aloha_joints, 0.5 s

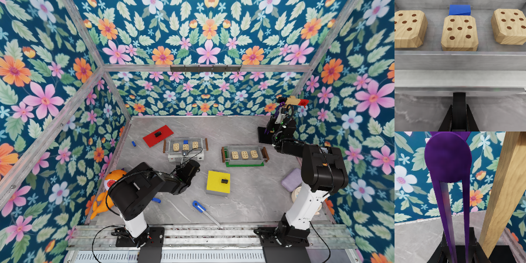R joints -9 113 65 40 1 2, 565 -399 186, 97 -17 -17, -18 -98 0, 25. L joints -42 103 35 24 -34 -30, 348 126 30, 81 3 -59, 5 -100 0, 14. Camera -44 63 804, 63 0 -77, 0 -100 0
[-0.730, 1.798, 0.616, 0.417, -0.598, -0.520, 0.15, -0.159, 1.976, 1.126, 0.704, 0.013, 0.028, 0.27]

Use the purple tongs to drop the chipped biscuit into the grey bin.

[-0.840, 1.704, 0.510, 0.357, -0.690, -0.629, 0.00, -0.155, 1.961, 1.133, 0.681, 0.026, 0.030, 0.17]
